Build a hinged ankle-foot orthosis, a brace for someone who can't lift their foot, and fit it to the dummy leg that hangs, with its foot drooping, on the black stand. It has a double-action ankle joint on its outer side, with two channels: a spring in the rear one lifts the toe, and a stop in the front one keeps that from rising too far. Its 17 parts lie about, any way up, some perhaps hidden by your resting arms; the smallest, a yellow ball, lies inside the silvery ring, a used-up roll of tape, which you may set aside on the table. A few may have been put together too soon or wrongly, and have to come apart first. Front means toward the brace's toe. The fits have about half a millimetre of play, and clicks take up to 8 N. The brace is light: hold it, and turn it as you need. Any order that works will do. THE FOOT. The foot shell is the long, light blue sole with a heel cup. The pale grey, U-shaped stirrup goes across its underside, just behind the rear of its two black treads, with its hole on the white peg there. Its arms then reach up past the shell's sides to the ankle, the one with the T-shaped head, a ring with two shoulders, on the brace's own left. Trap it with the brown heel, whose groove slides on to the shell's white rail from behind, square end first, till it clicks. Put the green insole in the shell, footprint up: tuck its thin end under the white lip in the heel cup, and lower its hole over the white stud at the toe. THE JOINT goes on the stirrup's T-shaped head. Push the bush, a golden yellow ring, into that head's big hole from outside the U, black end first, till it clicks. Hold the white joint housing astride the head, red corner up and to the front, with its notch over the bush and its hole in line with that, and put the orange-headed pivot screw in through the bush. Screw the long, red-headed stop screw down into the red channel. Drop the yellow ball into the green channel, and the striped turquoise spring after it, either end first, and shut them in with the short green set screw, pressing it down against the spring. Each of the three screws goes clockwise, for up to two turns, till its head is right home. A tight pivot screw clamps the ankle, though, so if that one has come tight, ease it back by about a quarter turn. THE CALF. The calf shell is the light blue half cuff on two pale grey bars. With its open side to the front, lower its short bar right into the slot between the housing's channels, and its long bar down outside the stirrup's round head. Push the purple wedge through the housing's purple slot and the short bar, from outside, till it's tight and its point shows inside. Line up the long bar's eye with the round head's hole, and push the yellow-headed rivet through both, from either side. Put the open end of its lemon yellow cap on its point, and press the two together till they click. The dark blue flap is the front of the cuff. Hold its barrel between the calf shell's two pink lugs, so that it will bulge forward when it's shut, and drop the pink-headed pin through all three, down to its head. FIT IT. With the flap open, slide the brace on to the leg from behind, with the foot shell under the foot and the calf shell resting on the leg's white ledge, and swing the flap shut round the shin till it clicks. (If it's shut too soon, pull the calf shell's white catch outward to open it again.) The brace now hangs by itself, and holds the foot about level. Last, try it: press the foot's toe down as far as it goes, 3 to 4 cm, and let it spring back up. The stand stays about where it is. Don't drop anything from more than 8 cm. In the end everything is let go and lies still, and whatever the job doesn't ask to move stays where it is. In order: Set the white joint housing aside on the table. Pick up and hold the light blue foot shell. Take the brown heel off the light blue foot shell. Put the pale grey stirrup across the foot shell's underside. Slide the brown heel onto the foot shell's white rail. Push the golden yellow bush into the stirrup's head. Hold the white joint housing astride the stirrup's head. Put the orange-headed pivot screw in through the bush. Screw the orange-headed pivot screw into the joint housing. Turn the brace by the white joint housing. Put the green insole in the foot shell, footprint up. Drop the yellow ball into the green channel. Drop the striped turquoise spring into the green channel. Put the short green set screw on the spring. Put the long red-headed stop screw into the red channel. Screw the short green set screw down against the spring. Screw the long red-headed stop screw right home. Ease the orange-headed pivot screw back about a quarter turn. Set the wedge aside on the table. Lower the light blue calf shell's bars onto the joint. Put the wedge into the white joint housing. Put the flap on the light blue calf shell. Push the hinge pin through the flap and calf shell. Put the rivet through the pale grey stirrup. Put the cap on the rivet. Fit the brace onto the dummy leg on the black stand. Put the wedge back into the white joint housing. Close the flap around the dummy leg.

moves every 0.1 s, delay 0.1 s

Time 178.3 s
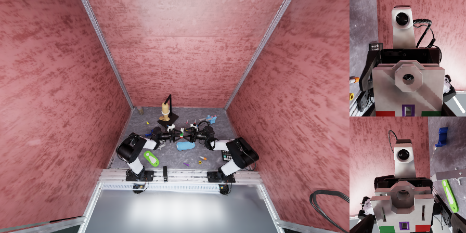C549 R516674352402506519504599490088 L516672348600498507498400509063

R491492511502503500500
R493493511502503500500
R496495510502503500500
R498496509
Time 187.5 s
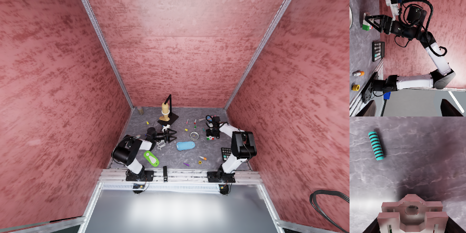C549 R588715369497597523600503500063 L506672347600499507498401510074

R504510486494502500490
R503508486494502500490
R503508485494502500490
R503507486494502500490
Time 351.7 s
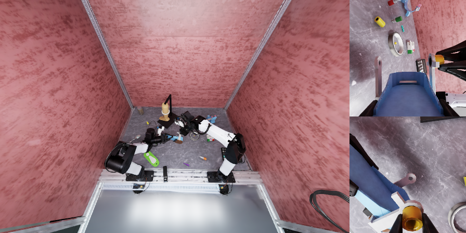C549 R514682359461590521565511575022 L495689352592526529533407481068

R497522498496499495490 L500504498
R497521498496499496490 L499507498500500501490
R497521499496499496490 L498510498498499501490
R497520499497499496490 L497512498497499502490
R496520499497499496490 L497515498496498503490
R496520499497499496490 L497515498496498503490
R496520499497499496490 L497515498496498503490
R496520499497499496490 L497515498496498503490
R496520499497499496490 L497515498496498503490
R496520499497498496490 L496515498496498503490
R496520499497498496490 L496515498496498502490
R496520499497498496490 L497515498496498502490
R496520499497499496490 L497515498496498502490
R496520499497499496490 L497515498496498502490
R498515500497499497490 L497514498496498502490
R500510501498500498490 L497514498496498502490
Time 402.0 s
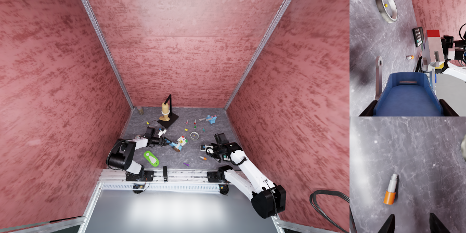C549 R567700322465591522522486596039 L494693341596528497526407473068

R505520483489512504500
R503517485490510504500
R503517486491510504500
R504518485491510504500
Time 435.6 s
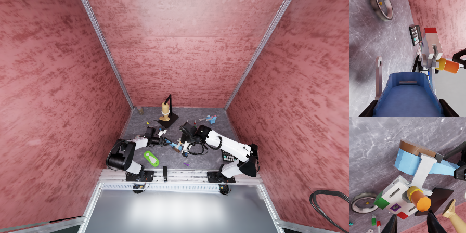C549 R517675335472593525407467518034 L494692340596527496524407472068

R498499501 L499504503
R498499501 L499501502
hold
hold
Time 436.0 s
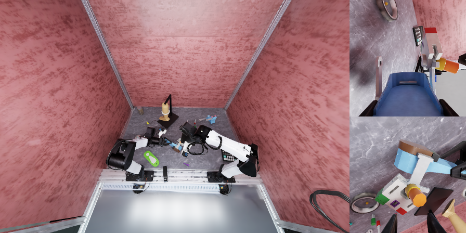C549 R517675335472593525407467518034 L494693340596529497527407474068

L500498501
L501498501
L501498501
L501498501
L501498501
R498503499503503494500 L501498501
R495505499506505488500 L501498501
R496507499505505488500 L500498501
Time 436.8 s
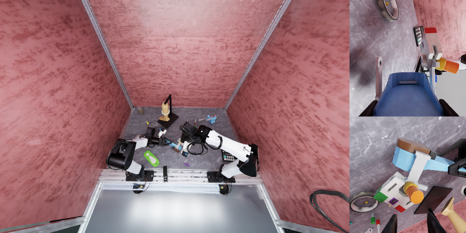C549 R515673336473592528407467518034 L493693340596529497527408473068

R499513498504506485500 L501498501
R505515499505508483500 L501498501
R503512499505507484500 L500498501
R503513498506507483500
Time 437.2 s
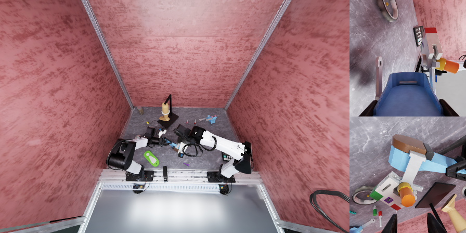C549 R512674335484593534405476521034 L493693341596529497527408473068

R505513499506508482500
R505512499506507482500
R508511499504505485500
R511509499503504489500
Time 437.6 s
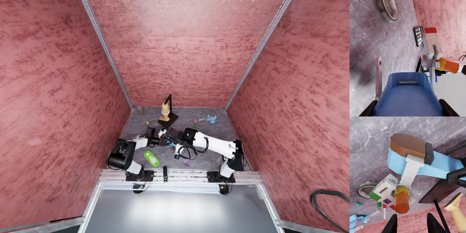C549 R510676335496592540405485526034 L494693341596529497527408473068

R513507499501502491500
R510507499501501493500
R508507498500500493500
R507507498500500493500
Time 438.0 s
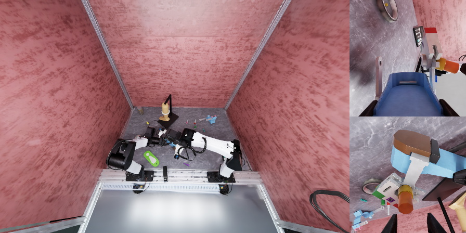C549 R512676336499591541405487528034 L494693341596529497527408472068

R506507498499500494500
R504506498499499496500
R502503499
R501502499
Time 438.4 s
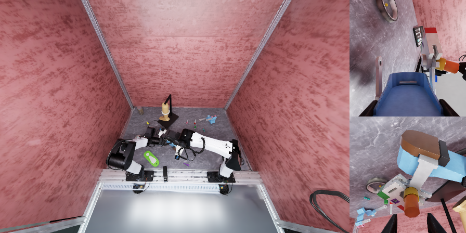C549 R513677335503591541404491528034 L494693341596529497527408472068

hold
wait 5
R501505503501500499500
R501507505
R500508507
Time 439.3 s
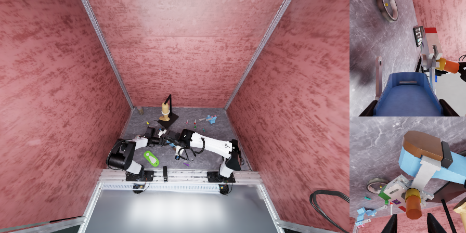C549 R514679335504591541404492528034 L493693341596529497527408473068

R500506507
R499505508502501501500
R499506508
R499507509
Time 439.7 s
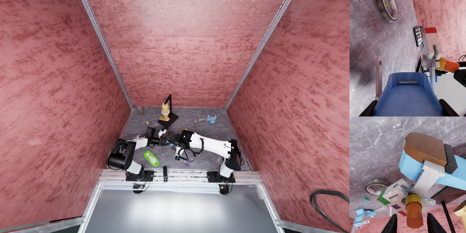C549 R514681336504591541404492527034 L493693341596529497527408473068

R500507509
R500505509
R500503508
R500501507502501501466
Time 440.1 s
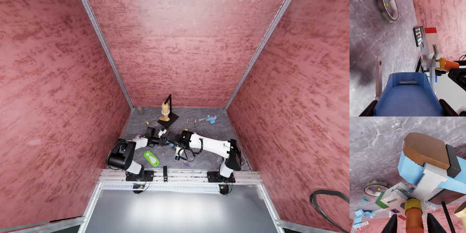C549 R513682336504591542404492527034 L493693341596529497527408473068

R500501506502501501466
R501501506501501500484
R502501504501502500484
R503501504500501500484
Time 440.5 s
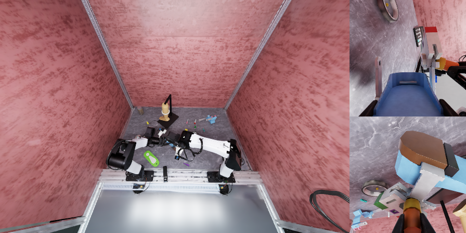C549 R513683337503590543404491526018 L493693341596529497527408473068

R503501503
R503501503
R503500502 L501499498
R503500501 L501499498
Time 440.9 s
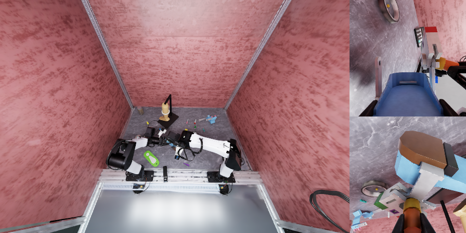C549 R513683338502591542404490527018 L493693341595530498528408473068

R503500501 L501499498
R503500501 L501499498
R503500501 L501499498
R503499500 L501499498
R502499500 L501499498
L500499498
L500499498
L500499498
L501499498
L501499498
R502499500499499502490 L500499498
R502499501497498505490 L500499498
R502499501495497507490 L500499498
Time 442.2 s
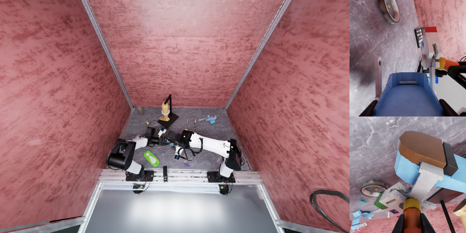C549 R513683338500591542404488526018 L493693342595530498528408472068

R502500501494496508490 L500499498
R501500500494495508490 L500500497
R501501500494494508490 L500500497
R500501500494494507490 L500500497
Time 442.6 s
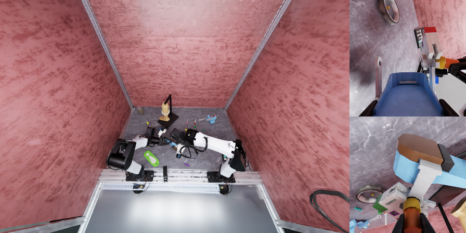C549 R513682339491593537405481524018 L493693342595530499528408472068

R500501500494494508490 L500500497
R500501500494494508490 L500500497
R499502499494494508490 L500500497
R499502499494494508490 L500500497
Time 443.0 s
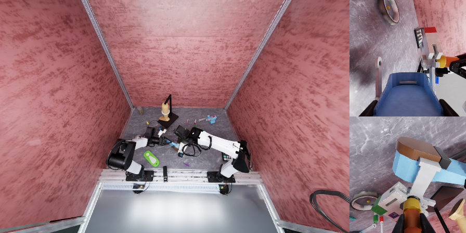C549 R514682339481593531406474522017 L493693342595530499528408472068

R499502499494494508490 L500500497
R499502499496495506490 L500499498
R498501499498496504490 L501498499
R498501499 L501498499
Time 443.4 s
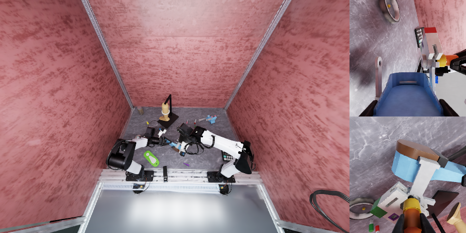C549 R514682339474593525407469519017 L493693341595530498528408473068

R497501499 L501498499
R497500499 L501498500
R497500499 L501498500
R498500499 L501498500
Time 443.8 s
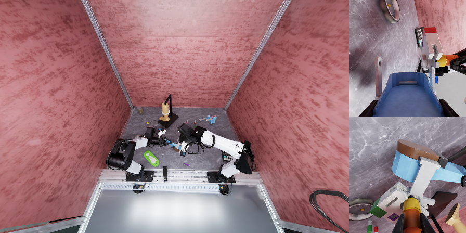C549 R514683339473593525407468518017 L493693341595530498528408473068

R498500499 L501498500
R498500499 L501498500
R498500499 L501498500
R498500499 L501498500
R498500499 L501498500
R498500499 L501498500
R498500499 L501498500
R498500499 L501498500
R498500500 L501498500
R498500500 L501498500
L501498500
L500498500
L500498500
L500498500
L501498500
L500498500
L500498500
R497499498 L501498500
R495498496 L501498500
R495498496 L500498500
R494499497 L501498500
R494500497 L501498500
R494500497 L501498500
R494500497 L501498500
R494500497 L500498500
R494500497 L500498500
R494500498 L500498500
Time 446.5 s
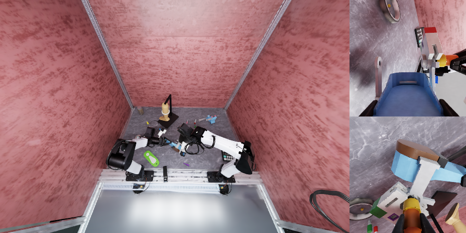C549 R514683339474593526407468518017 L493693341595530498528408473068

R495500498 L501498499
R495500498 L500498499
R495500498 L501498499
R495500498 L501498499
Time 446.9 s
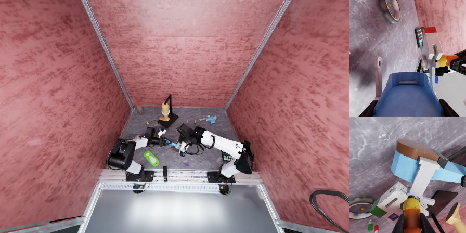C549 R514683339474593526407469519017 L493693341595530498528408473068

R496498498 L501498499
R496497498 L501498499
R496497497 L500498499
R496496497 L500498499
R496496497 L500498499
R496496497 L500498499
R496496497 L500498499
R496496497 L500498499
R496497497 L500498499
R496497498
R496498498
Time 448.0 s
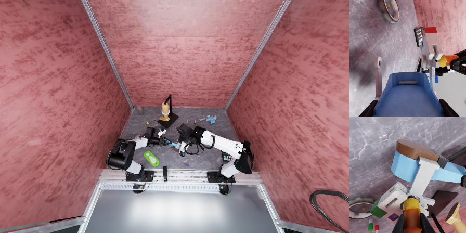C549 R514682338475593526407469519017 L493693341596529498528408472068

R496498499
R497499499
R497499499
R497499499
R497499499
R498499500
R498499500
R498499500
R498499500
R498499500
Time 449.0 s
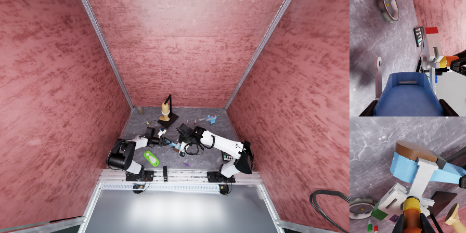C549 R514682338474593525407469518017 L493693341596529497527408473068

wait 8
R499500501
R499501502
R499501502
hold
hold
hold
hold
hold
hold
hold
R499501501496516505490
R499501501491531509490
R500501501486544513490
R500501501484551515490
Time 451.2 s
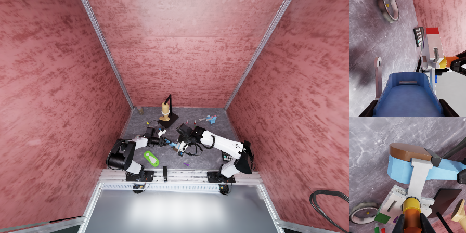C549 R513682338473593525415464539017 L493693341596529498527408473068

R500501501483554516490
R500501501482556516490
R501502500482557517490
R501502500481558516490
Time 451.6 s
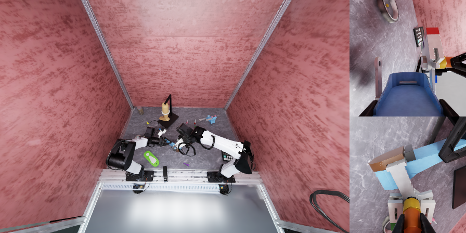C549 R513681339471592526453462579017 L493693341596529498527408473068

R502502500481558516490
R503503499481558516490
R503503499481558516490
R503503499480558516490
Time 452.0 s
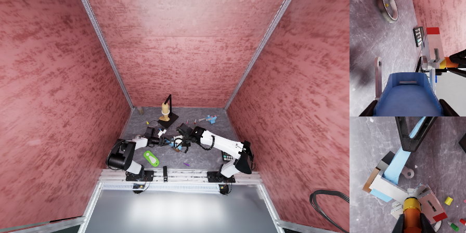C549 R513681339470591528508473596017 L493693341596529497527408473068

R503503498480558516490
R503503498480558517490
R502503498480558517490
R502503497480558517490
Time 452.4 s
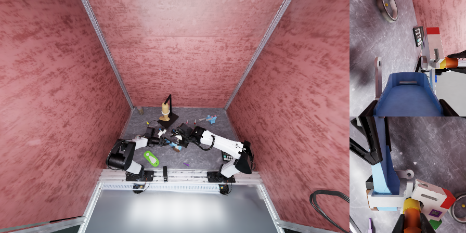C549 R513681340471591530560493579017 L493693341596529497527408473068

R502503497480558517490
R502503497480558517490
R502503496480557517490
R501503496480557517490
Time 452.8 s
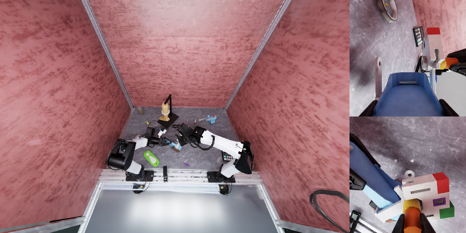C549 R514681340472591531592516535017 L493693341596529497527408473068

R501504496480557517490
R501504496480557517490
R501504496480557517490
R501503496480557517490
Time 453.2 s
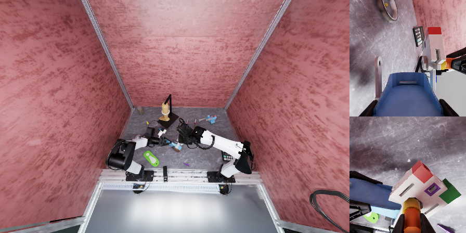C549 R514681340474591532592534479017 L493693341596529497527408473068

R501503496480557518490
R500503496480556518490
R500503496485541513490
R500503496490525508490
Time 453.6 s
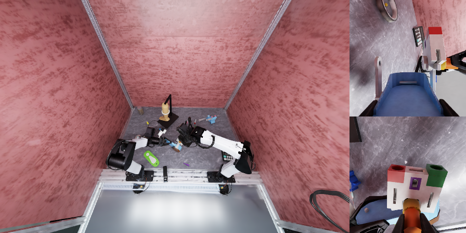C549 R514682340475592531561540432017 L493692341596528497527408473068

R500503496494512504490
R500503496496506502490
R500503496497503501490
R500503496
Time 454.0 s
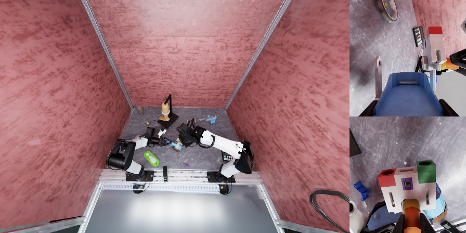C549 R514682340476592531552540424017 L493692341596528497527408473068

R500503496
R500503496
R500502497499499500515
R500501498500500499515
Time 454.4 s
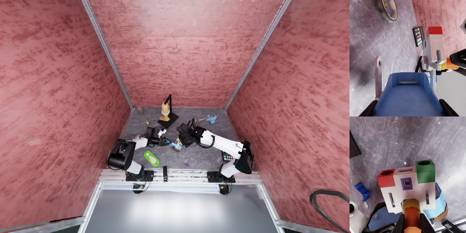C549 R514682339475592531551539424018 L493692341596528497527408473068

R501501499500500499513
R508502503502502496500 L499505498
R513501506508487490500 L498508495495499502490
R515501507514472485500 L498508495495499502490
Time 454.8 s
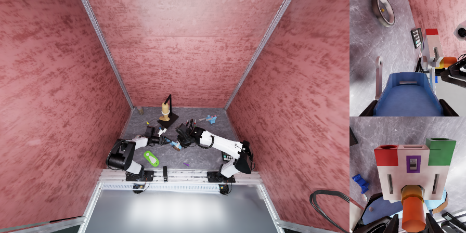C549 R510682337469591527553540425031 L494691342596527498525408469068

R516501507521453478500 L498508495495499502490
R516501507525440474500 L498508495496500502490
R516501507528432472500 L499507495496500501490
R516501507530427470500 L499507496497500501490
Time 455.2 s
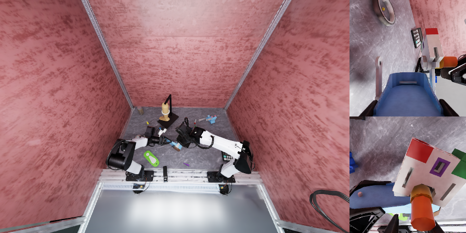C549 R510682337468591527587539470031 L494691342596528497526408471068

R516501508531425470500 L499506497
R515500510532424471500 L499505498
R513498513533423472500 L499505498
R512498514533423473500 L500504497
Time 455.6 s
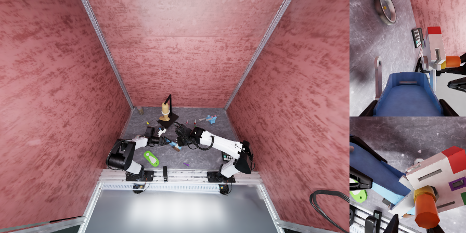C549 R511683335469592523587518546031 L493692342596528498526407472068

R509496516534422474500 L501504497
R507495517534422476500 L501502497
R503494519534422477500 L501501498
R501492521535422479500 L501500498
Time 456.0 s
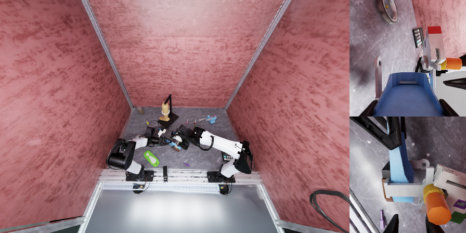C549 R514684333473594519530489595031 L493692341596528498527407474068

R498491522535421480500 L502500499
R495491521534420482500 L502499500
R491490520533419483500 L502498501
R490490519532419483500 L502498501
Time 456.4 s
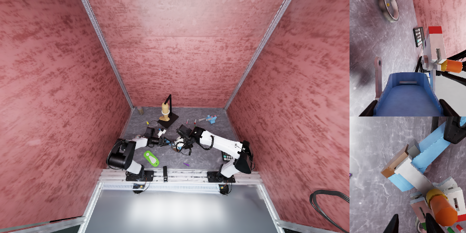C549 R517684335478595520453472583031 L493693341596529497527407475068

R488489517530424485500 L503496502
R491490516528431486500 L503496502
R492490517523453491500 L503496502
R492490516517472496500 L503496502
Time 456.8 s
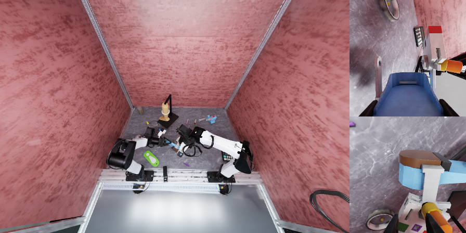C549 R516684335478596520408473529031 L493693341596529497527407475068

R491490516513485501500 L503496502
R490490515510492503500 L503496502
R489490514509495504500 L502496502
R489490514508497505500 L502496502
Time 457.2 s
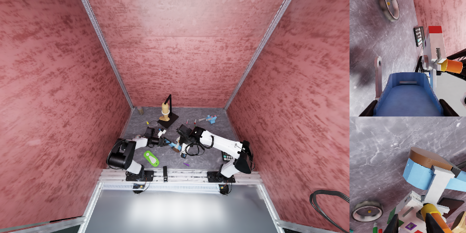C549 R516684335479596520405475518031 L493693341596529497527407475068

R489490514508498505500 L503496502
R489490514508498505500 L503496502
R492492511506499504500 L503496502
R494494508505500503500 L502496502
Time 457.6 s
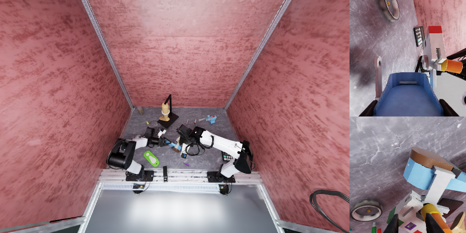C549 R516684335479596520404476517031 L493693341596529497527407475068

R497495505503500502500 L503496502
R500497502501500501500 L502496502
R502494500 L502496502
R504491498500501500500 L503496502
R504485498 L502496502
R503479498 L502496503
R497475501503500501509 L500496504
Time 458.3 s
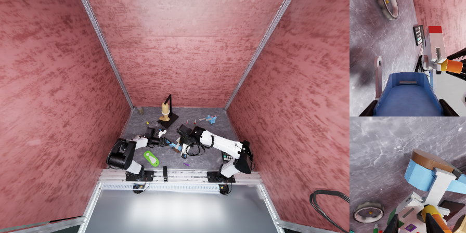C549 R517684333480596517404477517031 L493693340596528496527407474068

R491474504503500501509 L500497504
R491480507504501501506 L500497503
R498488508504502499500 L499498503
R513500504502503494500 L498498504
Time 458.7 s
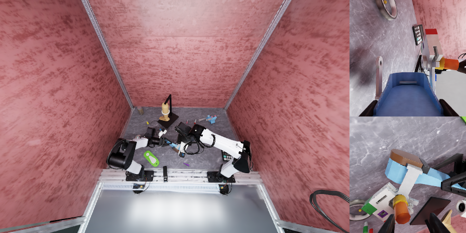C549 R510676334472594519406469514040 L494693340596528496526407473068

R517502503502504493500 L498498504
R517502503502504493500 L499498503
R517502503502503493500 L499498503
R517502503502503493500 L499498503
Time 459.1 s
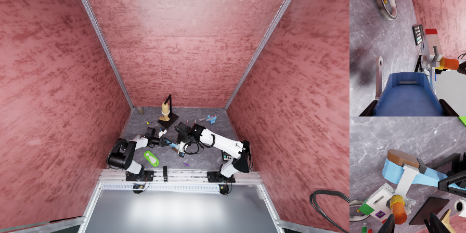C549 R510677334473595518406470515040 L494693340596528496526407473068

R515501503502503494500 L499498503
R512500503501502495500 L499498503
R508499502501501497500 L499498502
R503498501
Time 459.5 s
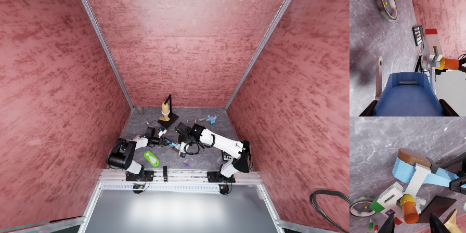C549 R514678334479596519404476516040 L494693341596528496526407473068

R500498501
R499497501
R498497501
R498497500
R498497501
R499498500
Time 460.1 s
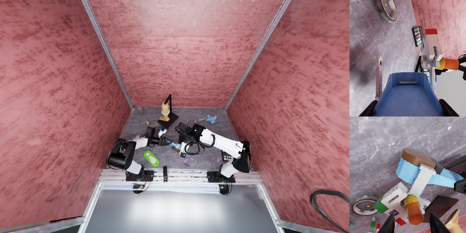C549 R514678334480596520404476516040 L494692341596528497526407472068

hold
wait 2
R498499503502504495500
R498499507504507488500
R498505509505509485500
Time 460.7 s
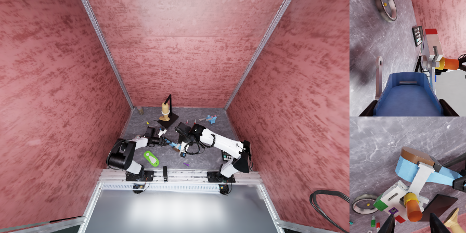C549 R514675335481595523404476518040 L494692341596528496526407473068

R501517507503508484500
R507521503501507485500
R508517503500505490500
R505513503500503494500
